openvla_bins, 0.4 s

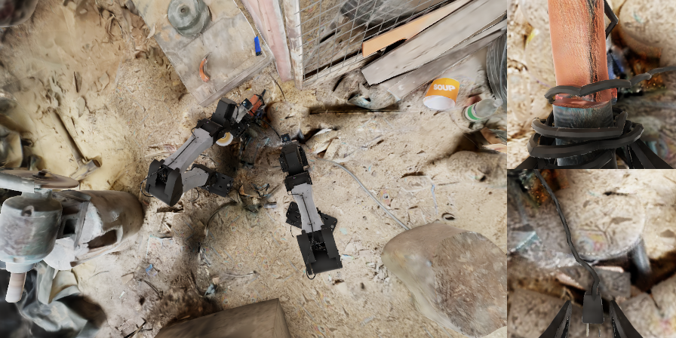R 154 -69 1057, 1 -47 88, 94 -29 -16, 42. L -52 -203 1085, 40 -28 87, 69 71 -9, 66. Camera 1091, -18 -1 -98

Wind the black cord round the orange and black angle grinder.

122 144 66 128 128 128 114 105 141 70 131 131 128 180
